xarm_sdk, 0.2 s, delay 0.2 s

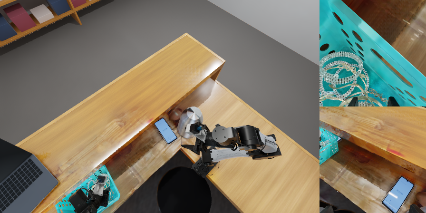R 146 -204 386, 72 47 -52, 54 -84 -1, 79. L 271 230 93, 32 -46 -83, -81 -58 1, 33. Camera 68 21 1092, 34 -30 -89, -67 -75 0
right.set_servo_cartesian([146.4, -203.7, 385.7, -179.2, -58.9, 32.1])
right.set_gripper_position(706)
left.set_servo_cartesian([271.0, 230.5, 93.4, 179.3, -33.7, -53.8])
left.set_gripper_position(299)

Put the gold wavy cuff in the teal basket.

right.set_servo_cartesian([146.4, -203.7, 385.6, -179.2, -58.8, 32.0])
right.set_gripper_position(713)
left.set_servo_cartesian([266.1, 276.7, 149.3, 178.7, -35.5, -57.7])
left.set_gripper_position(310)
